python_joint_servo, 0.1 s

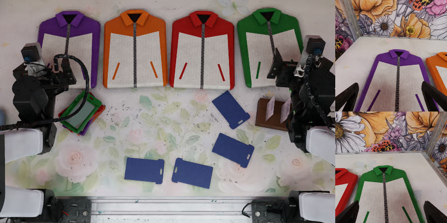R joints -1 85 22 46 4 1, 393 -319 131, 96 -8 -29, -8 -100 1, 91. L joints 0 91 19 55 -7 -2, 388 325 111, 95 12 -28, 13 -99 0, 91. Camera 1 -2 872, 30 1 -95, 0 -100 -1
right.servo_j([-0.009, 1.482, 0.382, 0.804, 0.068, 0.016])
right.gripper.move(0.091)
left.servo_j([-0.001, 1.584, 0.333, 0.959, -0.121, -0.039])
left.gripper.move(0.091)

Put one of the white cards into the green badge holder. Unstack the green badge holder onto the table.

right.servo_j([-0.008, 1.409, 0.410, 0.639, 0.073, 0.026])
right.gripper.move(0.052)
left.servo_j([0.016, 1.501, 0.317, 0.851, -0.063, -0.010])
